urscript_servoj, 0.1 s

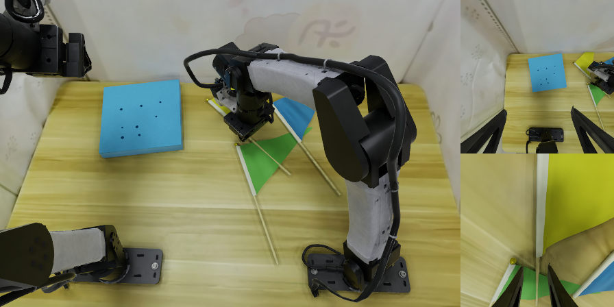R joints 36 118 85 -56 1 -10, 313 -24 25, 2 1 -100, 72 -70 0, 31. L joints 12 76 99 -85 6 11, 270 292 313, 48 1 -88, 0 -100 -1, 92. Camera -78 -5 715, 44 3 -90, 3 -100 -1
servoj([0.6260, 2.0656, 1.4770, -0.9711, 0.0109, -0.1689]) # right
rq_move(168) # right
servoj([0.2049, 1.3296, 1.7339, -1.4892, 0.0976, 0.1856]) # left
rq_move(0) # left

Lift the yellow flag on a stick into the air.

servoj([0.6264, 2.0843, 1.4406, -0.9480, 0.0189, -0.1598]) # right
rq_move(169) # right
